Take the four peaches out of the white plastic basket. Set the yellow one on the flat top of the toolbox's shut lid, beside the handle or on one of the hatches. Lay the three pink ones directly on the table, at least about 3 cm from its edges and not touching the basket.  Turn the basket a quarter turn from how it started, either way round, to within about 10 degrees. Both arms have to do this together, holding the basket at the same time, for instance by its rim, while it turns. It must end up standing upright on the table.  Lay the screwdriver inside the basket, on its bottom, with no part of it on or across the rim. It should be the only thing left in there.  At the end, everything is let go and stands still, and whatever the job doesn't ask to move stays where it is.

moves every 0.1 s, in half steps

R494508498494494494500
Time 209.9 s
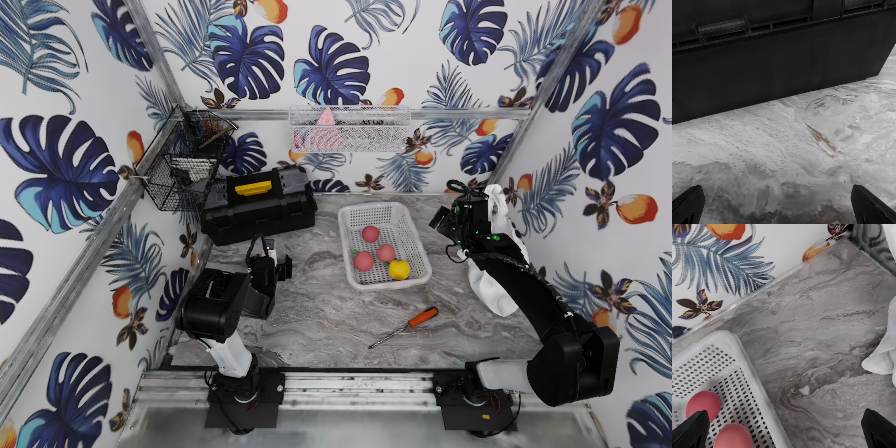C550 R586665388514559579587531461095 L443710386491540591599511505094

R490514497487488489500
R478526496479478479500
R466528496472468472500
R452528499468458468500
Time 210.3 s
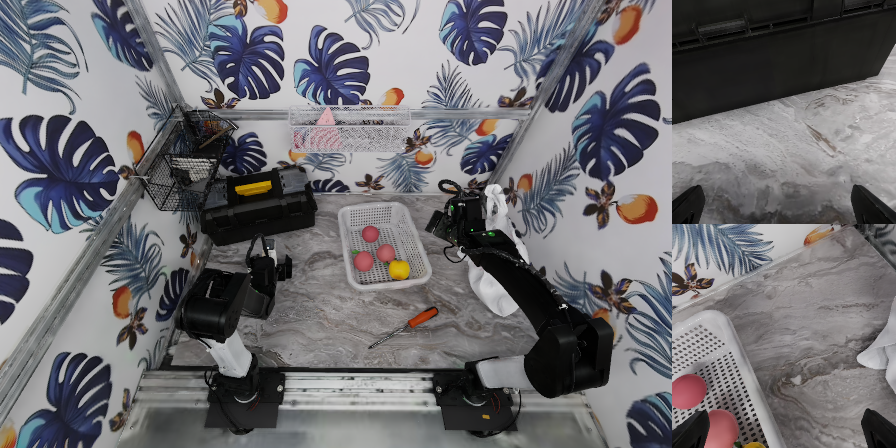C550 R584670388512566574592520467095 L443710386491540591599511505094

R446530498463450464500
R444534496461446465500
R443538494459442465500
R443540492462440467500
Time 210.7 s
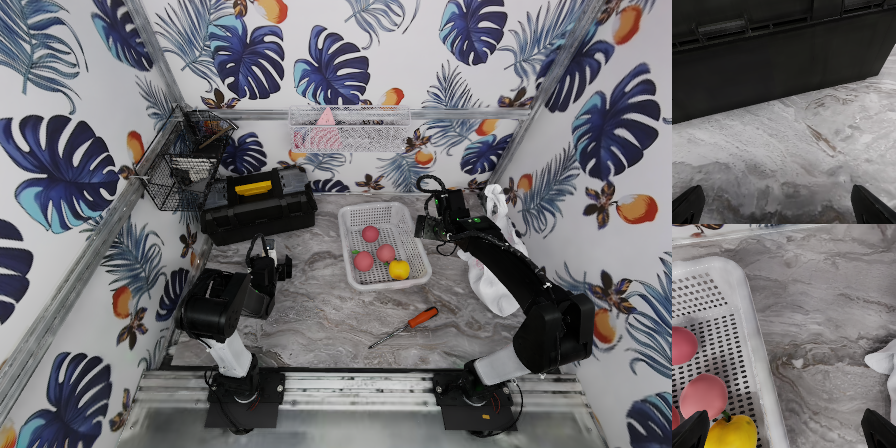C550 R575675390507577563599500489095 L443710386491540591599511505094

R443540490462438469500
R443540488462436473500
R441538490462434475500
R441538490464432478500
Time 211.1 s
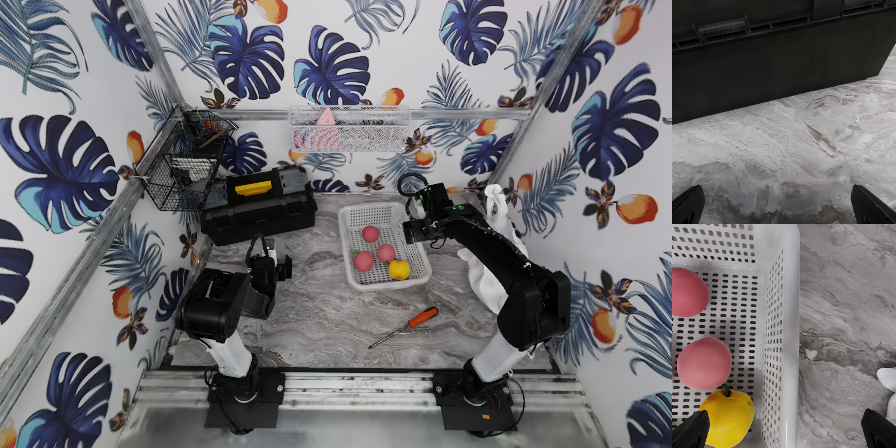C550 R567681391501586550597488519095 L443710386491540591599511505094

R441540486465430480500
R441540484465428482500
R441540482465428486500
R441540482465426488500
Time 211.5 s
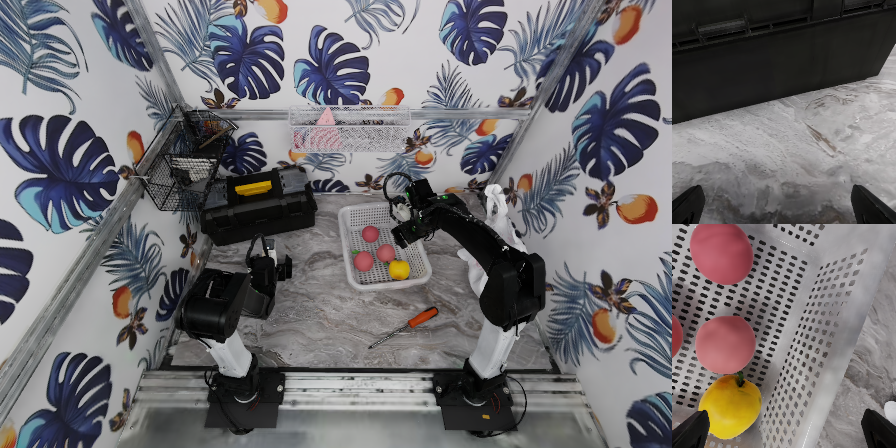C550 R559687392494593536585485551095 L443710386491540591599511505094

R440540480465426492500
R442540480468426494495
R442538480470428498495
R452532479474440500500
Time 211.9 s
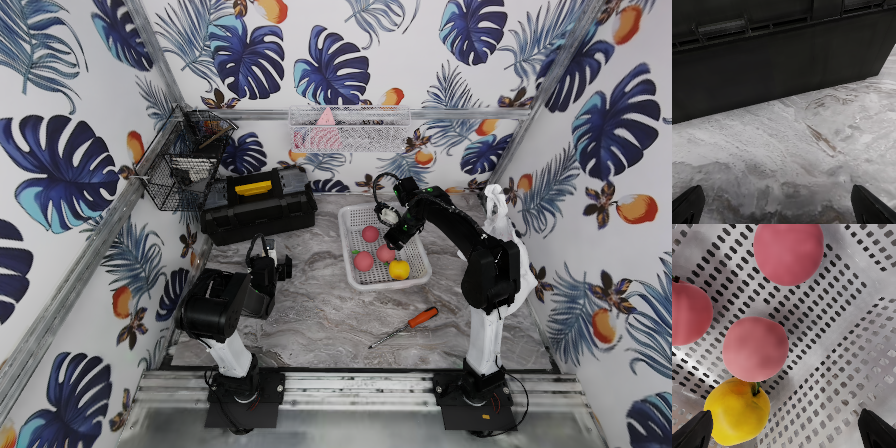C550 R551693393488597522564491576090 L443710386491540591599511505094

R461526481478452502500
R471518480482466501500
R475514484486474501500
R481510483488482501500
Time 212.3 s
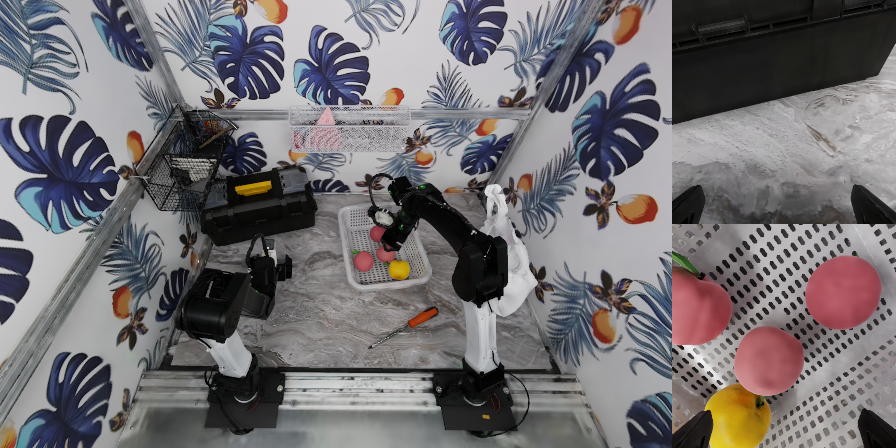C550 R548695394485598516552494585090 L443710386491540591599511505094

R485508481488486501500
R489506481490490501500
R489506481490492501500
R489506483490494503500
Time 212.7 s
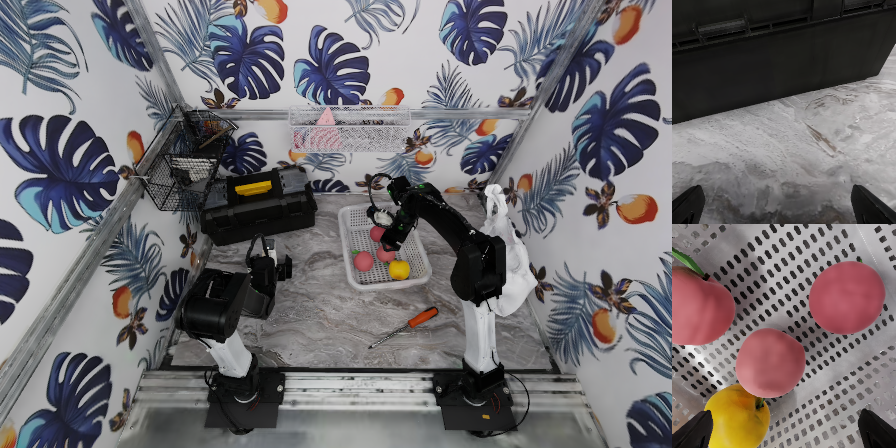C550 R547695394485598514549495587090 L443710386491540591599511505094

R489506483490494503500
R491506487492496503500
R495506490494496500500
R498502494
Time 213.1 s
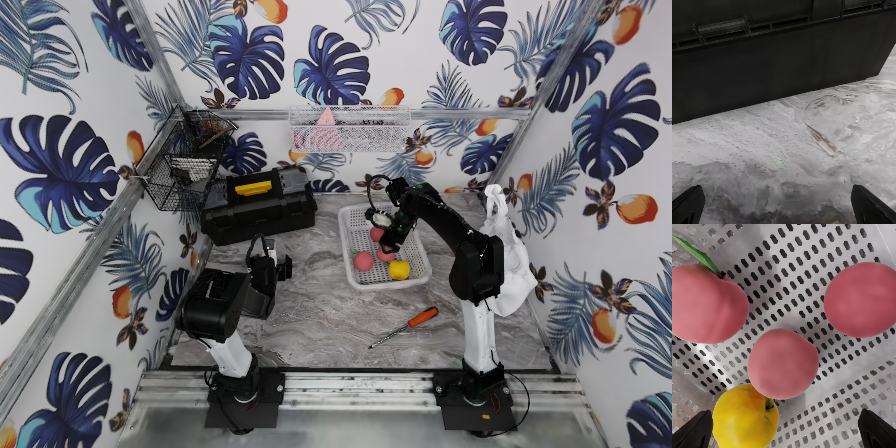C550 R545696392484598510547498588090 L443710386491540591599511505094

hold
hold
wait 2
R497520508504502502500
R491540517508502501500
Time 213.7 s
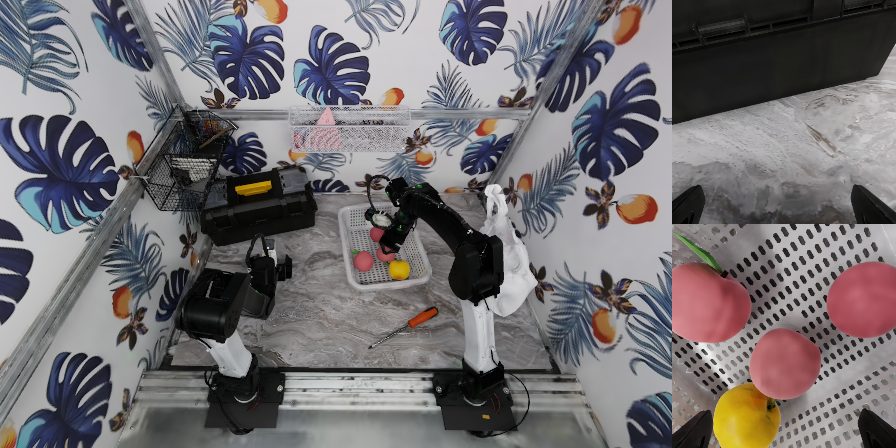C550 R545696392484598510547499588090 L443710386491540591599511505094

R491568515506502502500
R491582511
R493578511504502502500
R495570510
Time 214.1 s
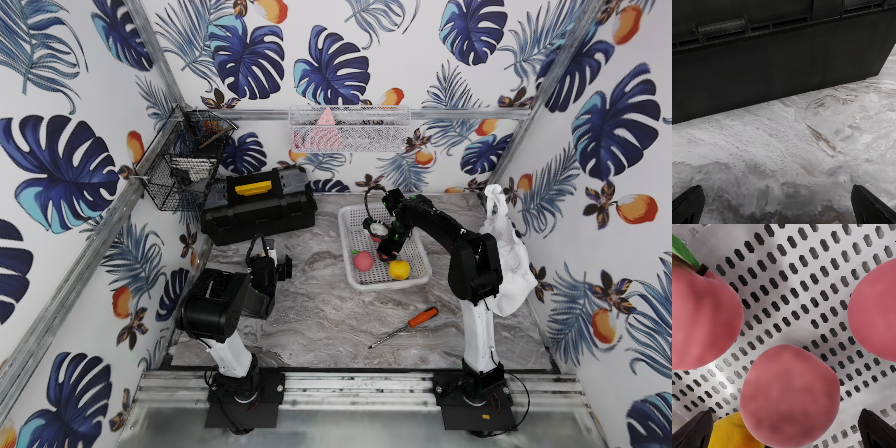C550 R544708391484598510546499589090 L443710386491540591599511505094

R495556510502502500500
R496548506
R498538504
R500534498
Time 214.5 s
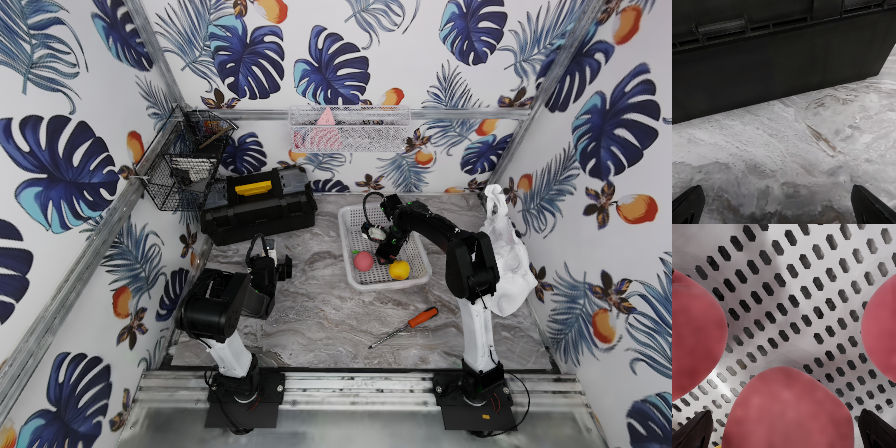C550 R544714392483598510546499589090 L443710386491540591599511505094

R502526496500502500495
R502522498498502498495
R502516498498502498494
R502514498498504498494
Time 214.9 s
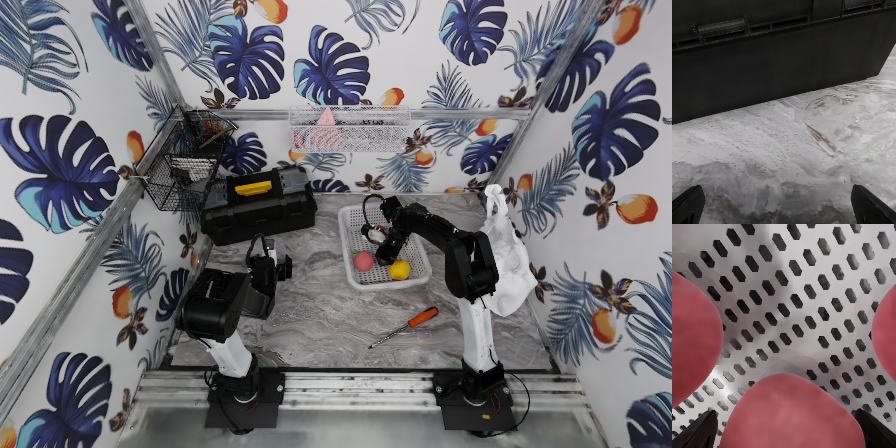C550 R544716392484598509546499589083 L443710386491540591599511505094

R502510498500504500494
R502506500500502500494
R502506498500502500494
R502506498500502500494
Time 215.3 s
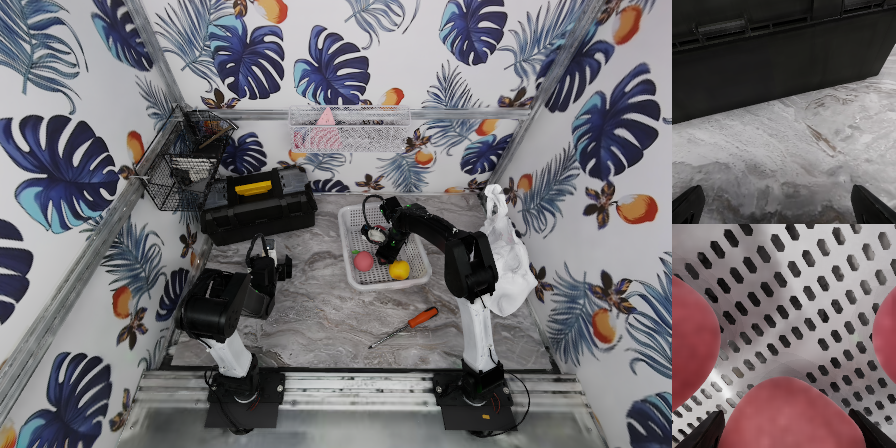C550 R544717392484598510546499589075 L443710386491540591599511505094

R504504498500502500494
R502502498500502500494
R502498500500500500494
R500496502502500500494
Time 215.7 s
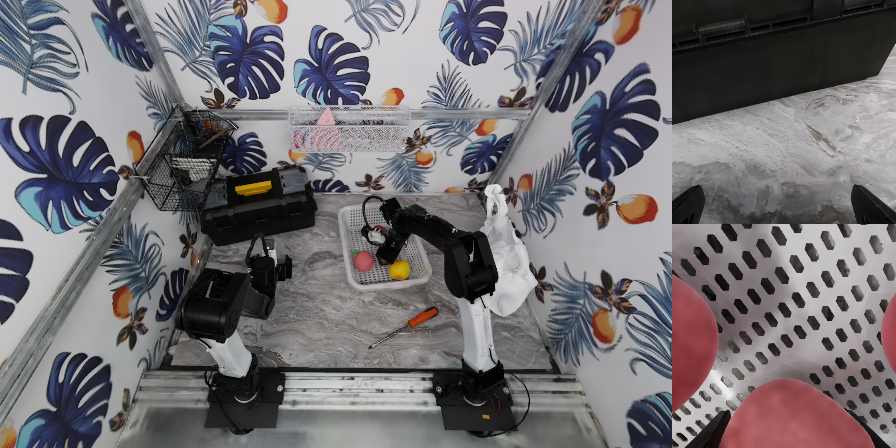C550 R544718392484598509547499588067 L443710386491540591599511505094

R502496502502500500494
R502496500500500500494
R502496500500500500494
R502496500500500500494
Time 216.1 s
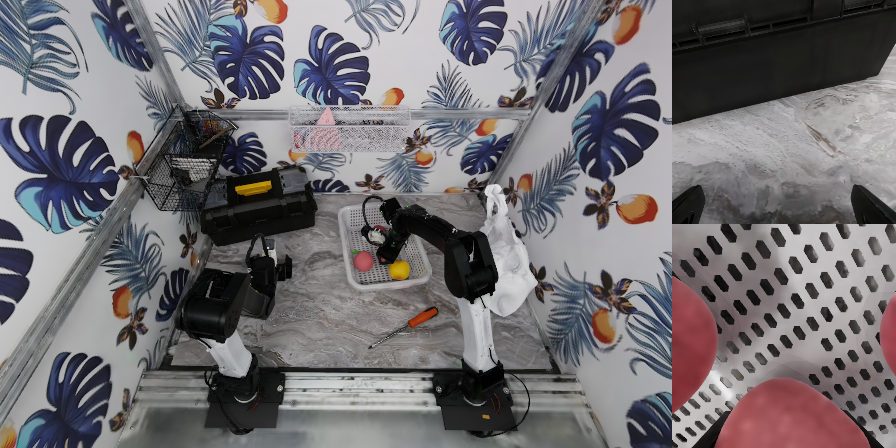C550 R544717392484598509547499588062 L443710386491540591599511505094

R502496500500500500494
R502496500500500500495
R502496500500500500507
R504480494498500498500
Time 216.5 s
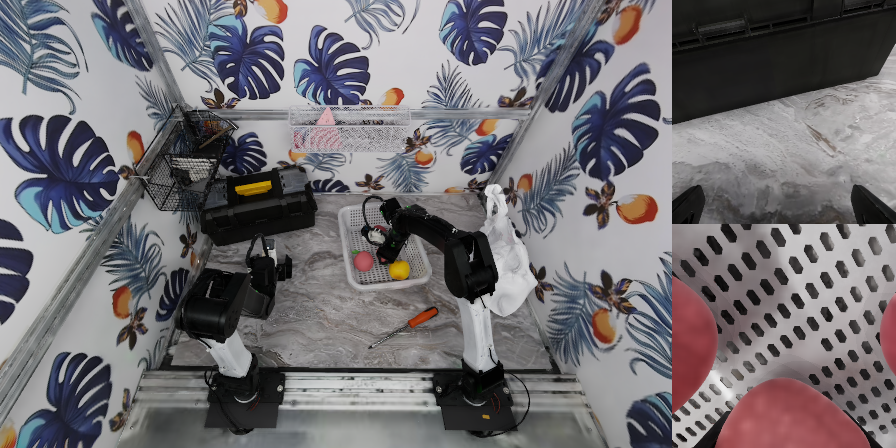C550 R544717392484598509547499588061 L443710386491540591599511505094

R505462488496502496500
R496428474
R486394465
R466376444504504500500
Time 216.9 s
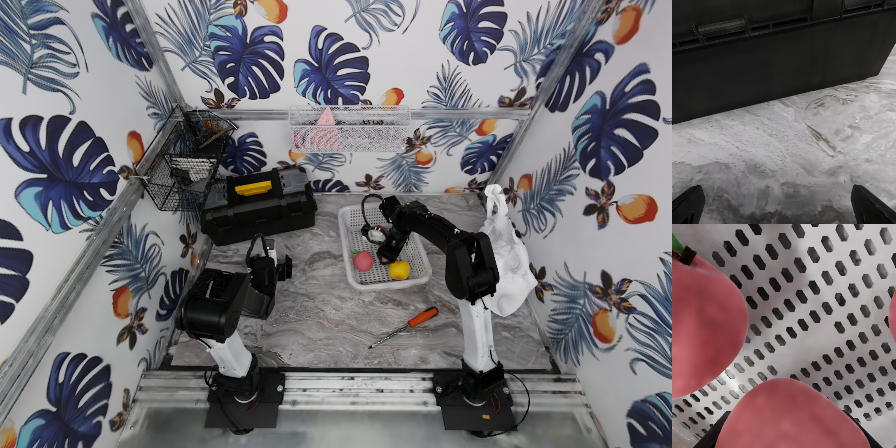C550 R543711388485599506548502588061 L443710386491540591599511505094

R453368425506504502500
R445384406506506502500
R447404395504506500500
R450430385500508498500
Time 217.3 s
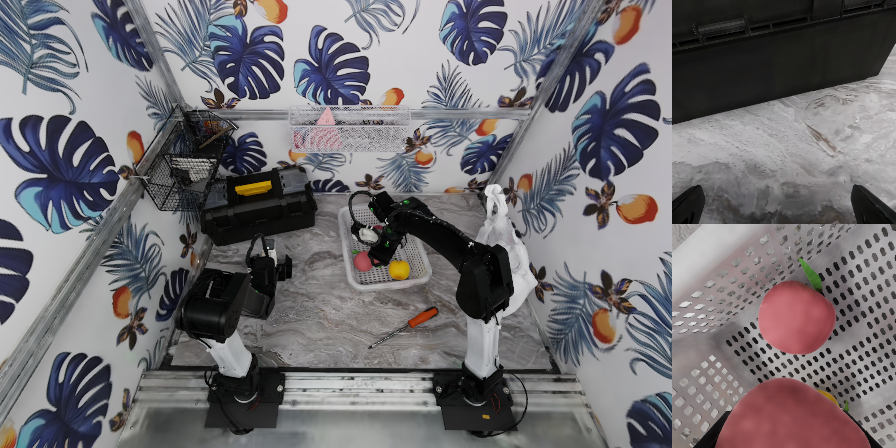C550 R532693373482598510546500589061 L443710386491540591599511505094

R452444383498508494500
R452450383498510494500
R452450387500512496500
R448454387504512498500
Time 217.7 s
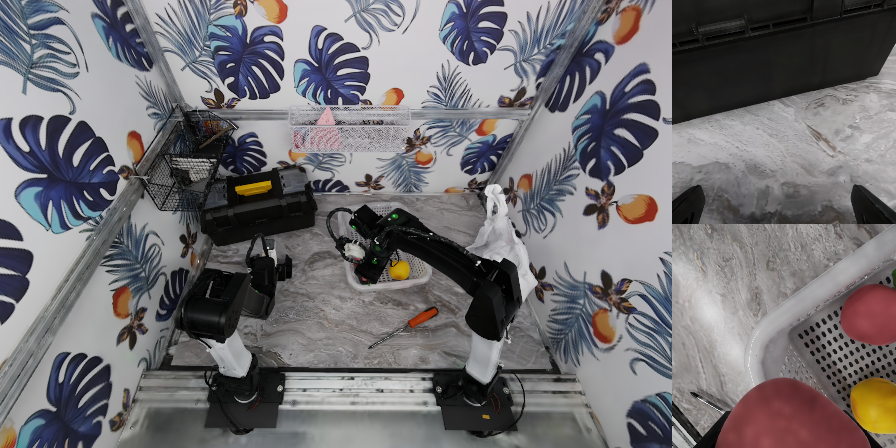C550 R522686354483598508546501589061 L443710386491540591599511505094

R446460389504512500500
R441488394506510504500
R435514400506510506500
R445558424506510506500
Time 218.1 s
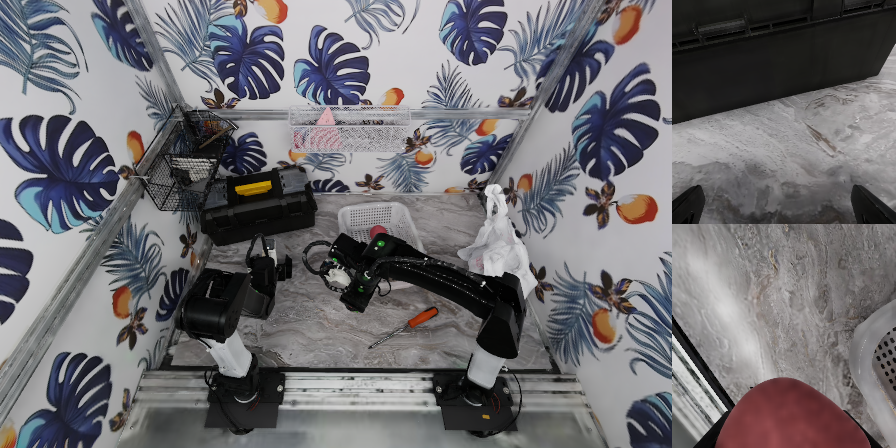C550 R512686333484598506544502590061 L443710386491540591599511505094

R444584450509508509500
R461600481511508509500
R468600500511506511500
R471584512511506511500
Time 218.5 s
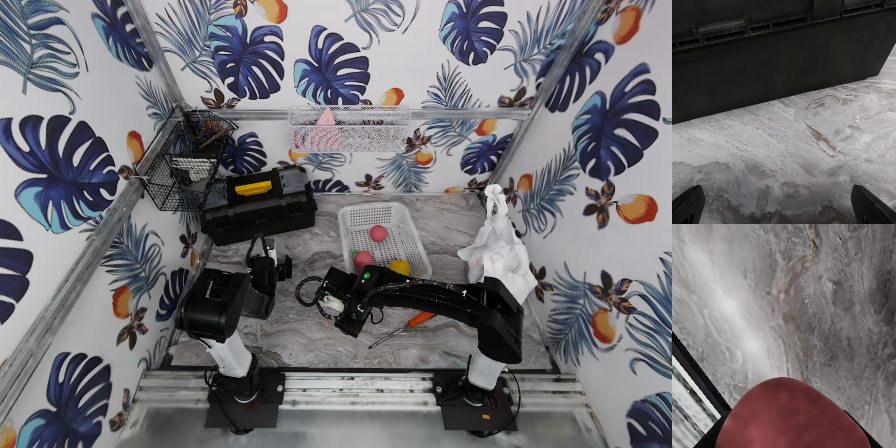C550 R510703325486599506546502589061 L443710386491540591599511505094

R475574516511504509500
R477562516509502507500
R481556513508502505500
R485546511506500504500
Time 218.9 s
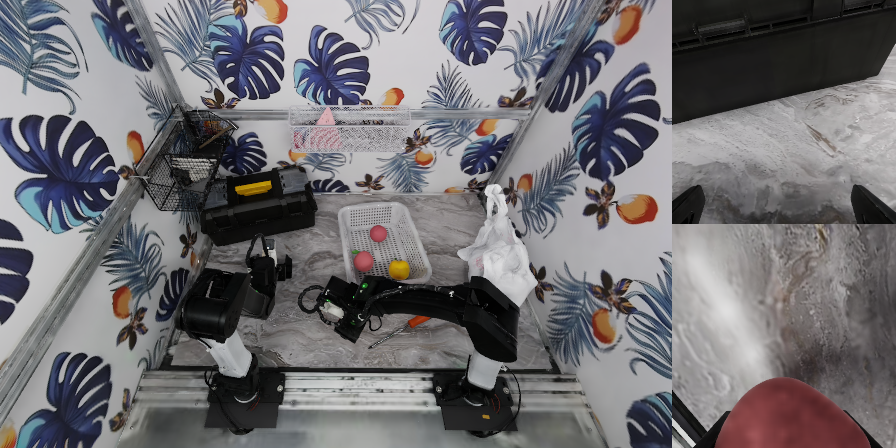C550 R509712326484598507547502588061 L443710386491540591599511505094

R487538511506500502500
R491532509
R494530506
R496524506
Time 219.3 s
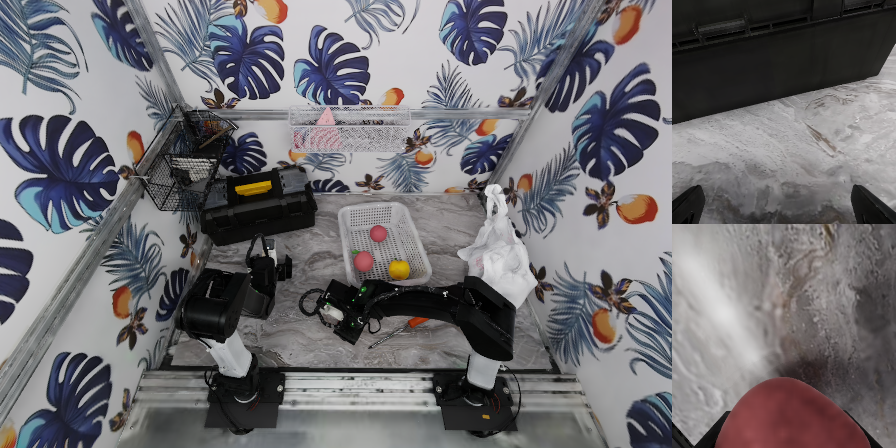C550 R509716326483598507547502588061 L443710386491540591599511505094

R494518506
R493512509
R494512506
R496512506504500498534
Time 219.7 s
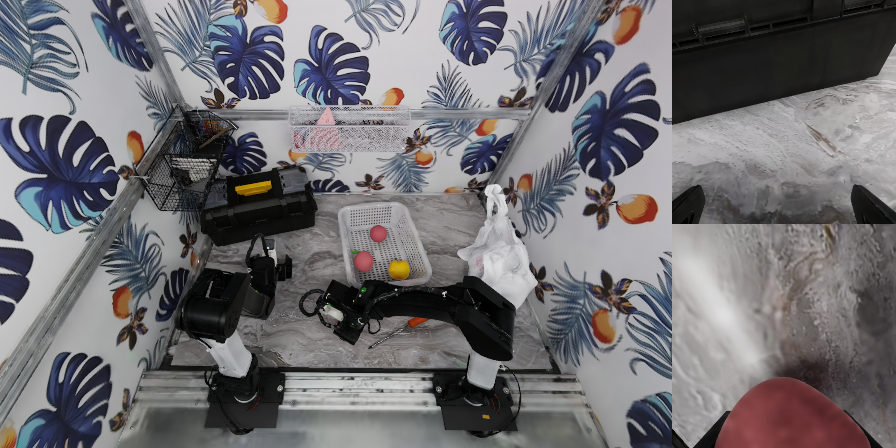C550 R509717326482598508547502588068 L443710386491540591599511505094

R496512506504500496534
R498510504504500496520
R498504504
R496496504
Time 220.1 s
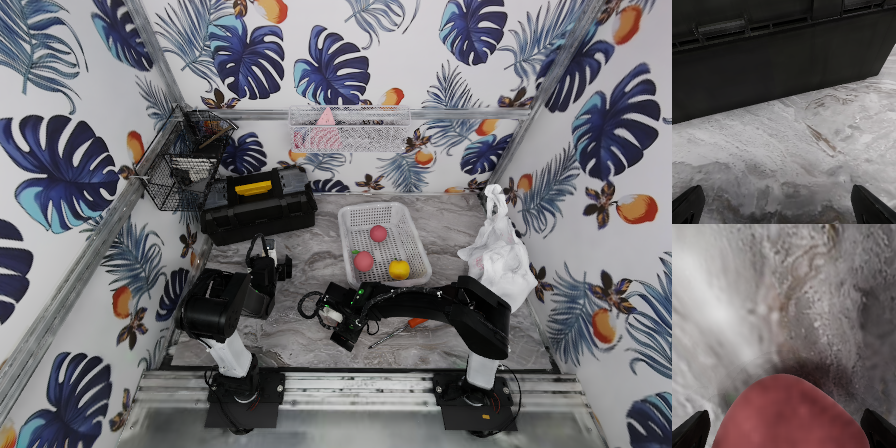C550 R509719326485598509546499589094 L443710386491540591599511505094

R496494504
R496494502
R494496502
R494496500
R494496500
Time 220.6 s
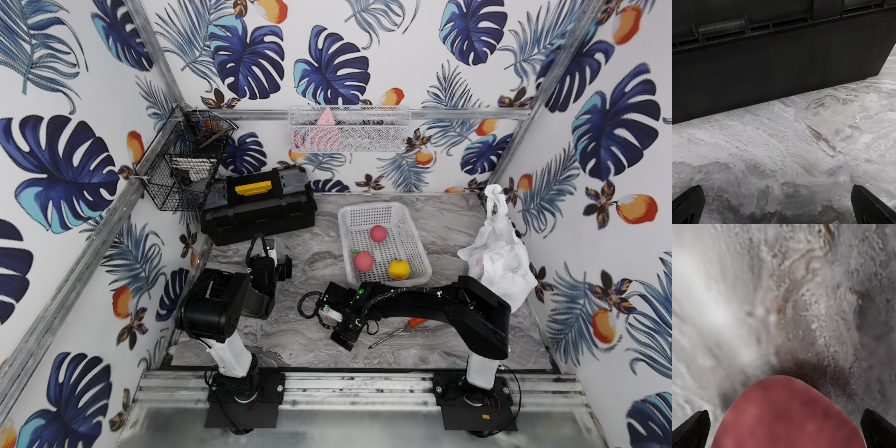C550 R509719327484598509547499588094 L443710386491540591599511505094

R496496500
hold
hold
hold
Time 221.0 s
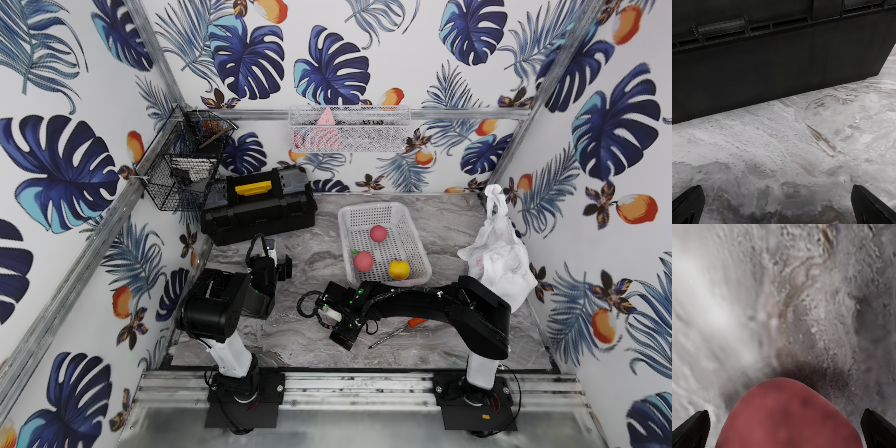C550 R508718327484598510547499588094 L443710386491540591599511505094

hold
R506488496498496502500 L506504470476510506500
R510474493496490502500 L514508439453520513500
R517448489497482508500 L529472424445532518500
R523420488497474514500 L543446423443540518500
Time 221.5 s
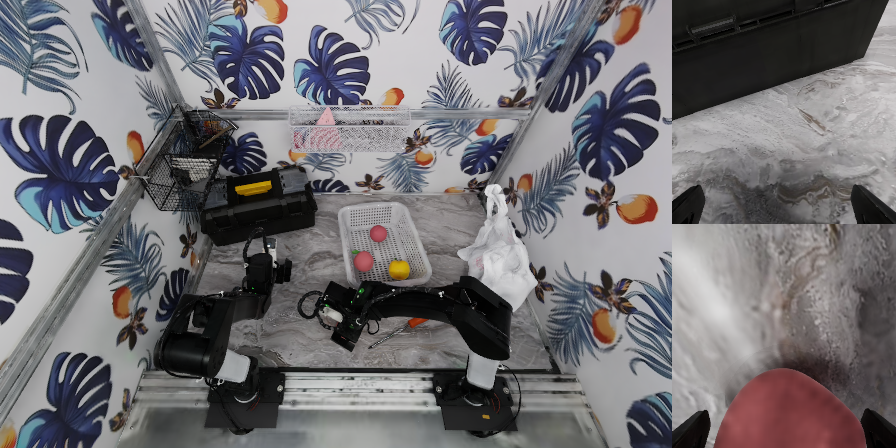C550 R509718326485598509544499590094 L445706381494550587599515498094

R543400485498466524500 L566446433443548518500
R567400481498460526500 L582460434441552516500
R599432477498462524500 L598486439441554516500
R612460472497462520500 L607492447445556514500
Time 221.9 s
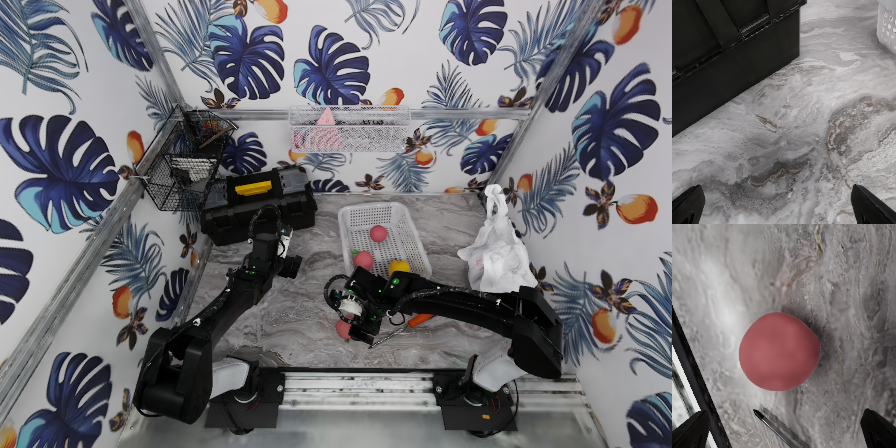C550 R518701326469595507529502596094 L459690377513566574593518468094

R602486473497470514500 L619496460453558509500
R585496478497478512500 L628500473456558507500
R549502481497484508500 L635506479462558503500
R525504482494488506500 L635502483466558500500
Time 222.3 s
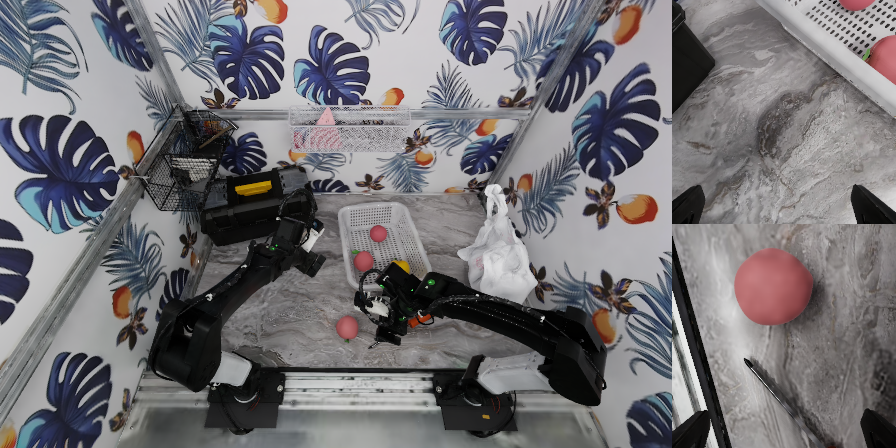C550 R530699325464593506523503597094 L478689376528578556580513442094

R509504483494490504500 L635498485472558496500
R507504485494492504500 L635494487476558494500
R507504487494494502500 L637492486477560490500
R507504487496496502500 L639492486479562485500
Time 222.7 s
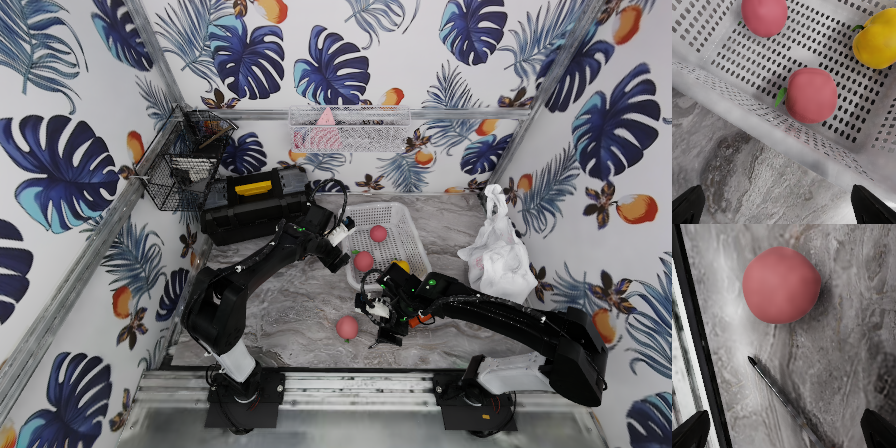C550 R531699324463593504519504598094 L503689377545582534557502418094

R507504489 L639492486481562483500
R506502494 L639490484483562479500
L639490482484564475500
L639490482486564471500
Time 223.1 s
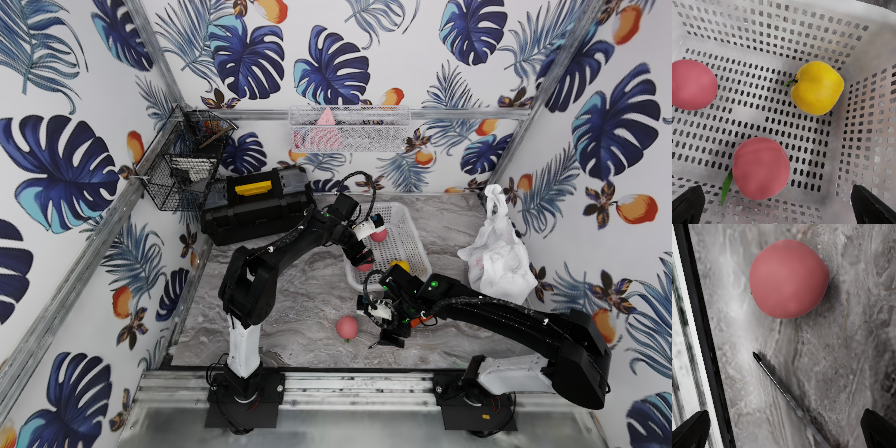C550 R532700322462593502518505598094 L523688379559579517534494406094

L633500483490564469500
L627506483494562464500
L591526484494552470500
L559538486492540474500
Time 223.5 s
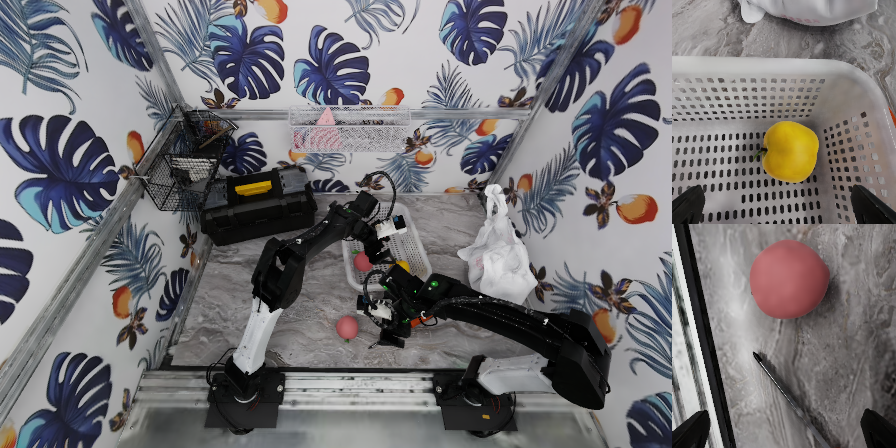C550 R532700322462593502518505598094 L544692379572569495504489401094

L529524488495526482500
L517504491497516486500
L512484493499512490500
L508482495499508492500
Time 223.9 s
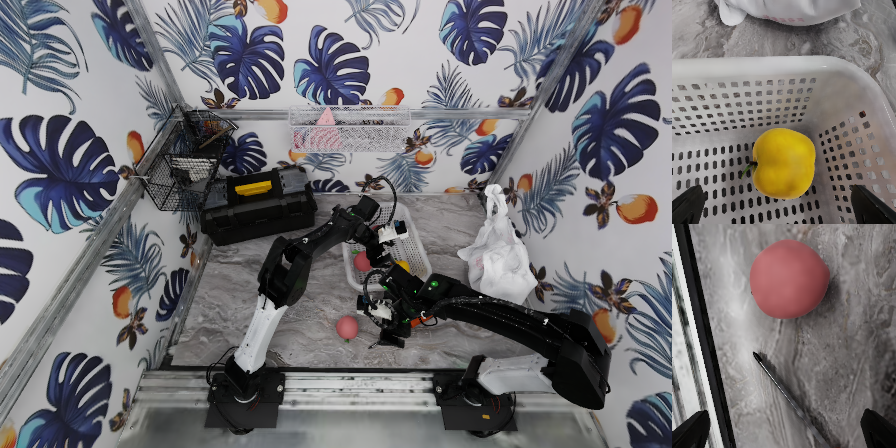C550 R532700322462593502518505598094 L547696379574566489496488401094

L506484496500506494500
L504494494496506496500
L502496494496504496500
L500498496
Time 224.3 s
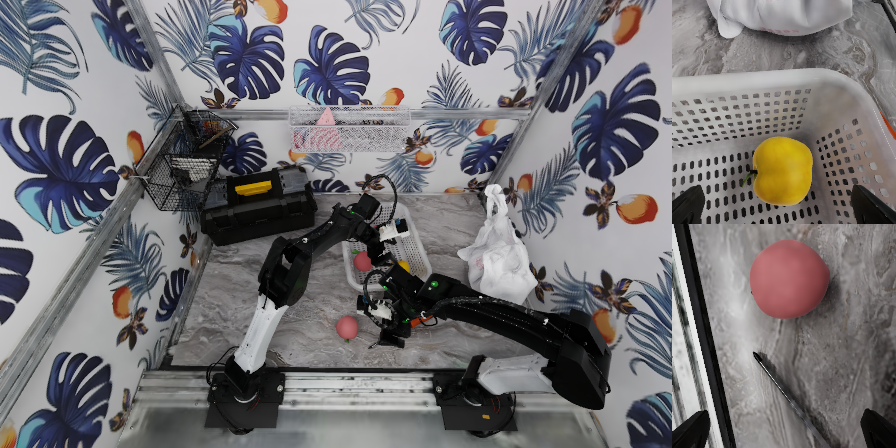C550 R532700322462593502518505598094 L548694378576564487493488401094

L498506494
L498506496
L498506498
L498506500
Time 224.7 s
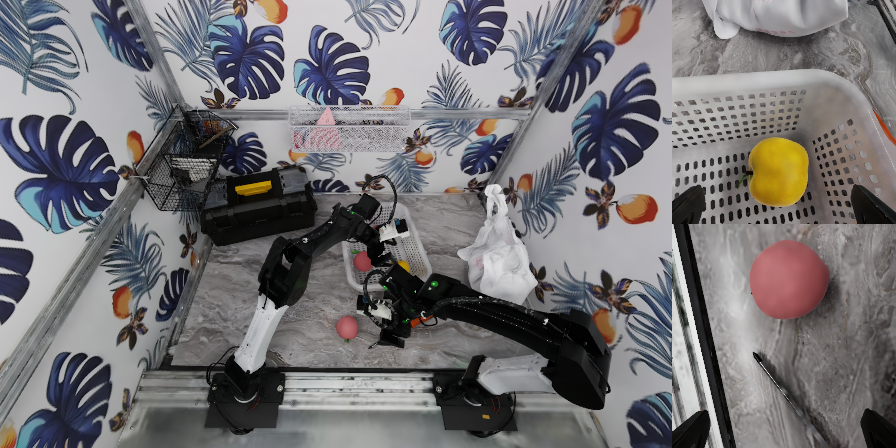C550 R531700322462592502518505598094 L548694378576563486493487401094

L500506500
hold
hold
hold
L510522503504498498500
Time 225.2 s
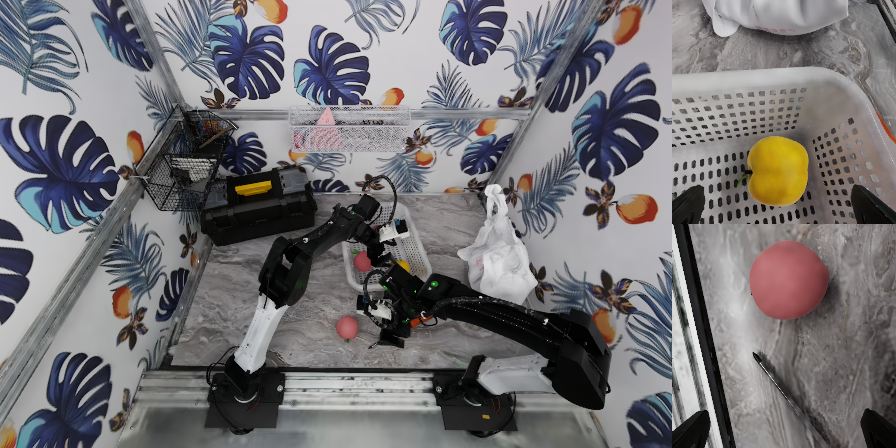C550 R531700323462592502518505598094 L548694378576563486493487401094

L522544504508498495500
L530572500506498498500
L538586495
L537580491
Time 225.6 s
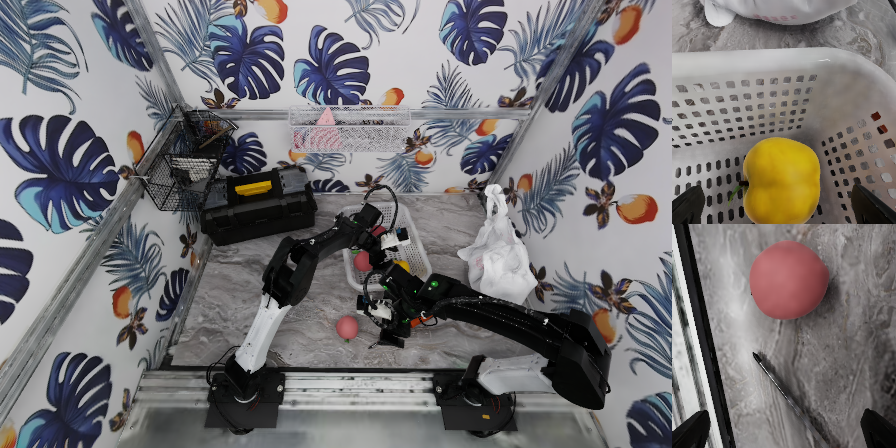C550 R531700323462592502518505598094 L551705376577563485491487401094

L532568494502496500500
L524548500
L519536507504494500500
L514528505504494502500
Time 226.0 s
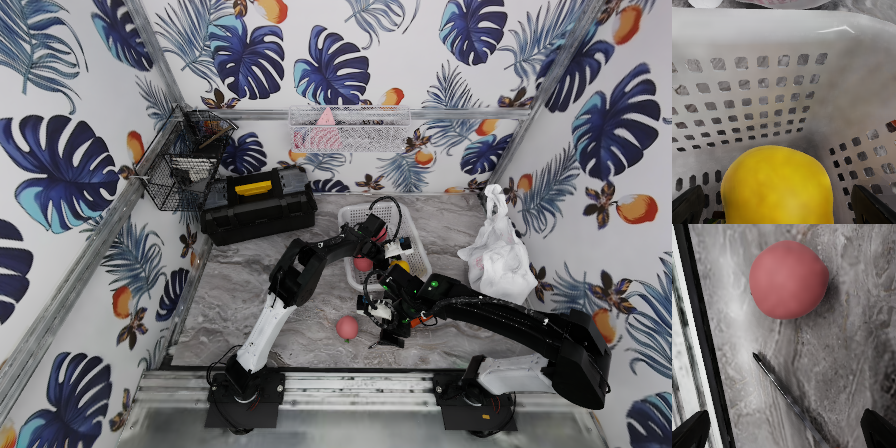C550 R531700323462592502518505598094 L555712375577562485491487401094

L512526501502496504500
L508522499502496504495
L504518500502496504495
L502512504502496504494
